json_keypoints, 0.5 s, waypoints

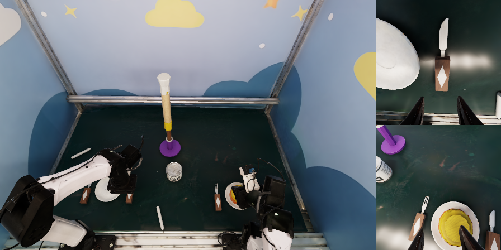R 178 -276 134, 67 27 -69, 29 -95 -10, 45. L 189 183 67, -4 2 -100, 0 -100 -2, 46. Camera -125 -53 885, 64 -2 -77, -1 -100 2
{"right": {"points": [97.6, -308.3, 216.5, 168.3, -244.5, 136.6, 187.2, -306.5, 130.4]}, "left": {"points": [193.5, 181.0, 187.1, 189.0, 150.5, 66.6, 188.9, 216.1, 67.8]}}

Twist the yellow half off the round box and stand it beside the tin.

{"right": {"points": [93.1, -348.1, 189.3, 158.3, -263.2, 125.9, 195.1, -317.7, 124.9]}, "left": {"points": [195.0, 179.9, 196.9, 193.2, 147.6, 76.7, 193.2, 213.9, 77.2]}}
